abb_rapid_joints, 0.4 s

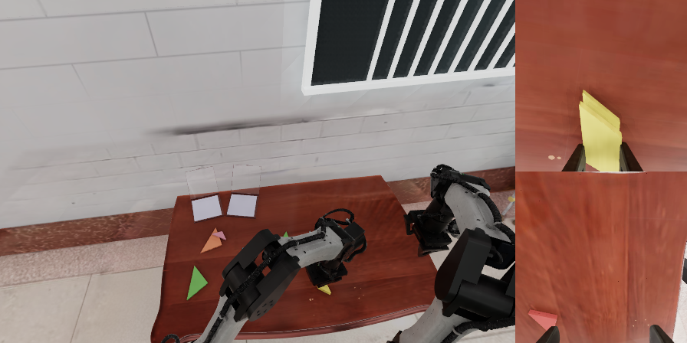R joints -25 101 85 -75 0 63, 289 -365 134, -1 1 -100, -100 -4 1, 66. L joints -55 122 90 -57 0 -72, 228 -99 27, 0 -1 -100, 29 -96 1, 26. Camera -93 75 824, 70 1 -71, -1 -100 -2
T_ROB_R: MoveAbsJ [-24.8,100.7,85.2,-75.0,0.0,62.6], vmax, fine, tool0;
T_ROB_R: g_MoveTo 65.6;
T_ROB_L: MoveAbsJ [-55.2,121.9,89.8,-57.3,0.2,-71.9], vmax, fine, tool0;
T_ROB_L: g_MoveTo 25.6;

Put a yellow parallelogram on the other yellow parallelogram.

T_ROB_R: g_MoveTo 66.7;
T_ROB_L: MoveAbsJ [-55.2,122.9,89.7,-56.5,0.3,-72.3], vmax, fine, tool0;
T_ROB_L: g_MoveTo 20.5;
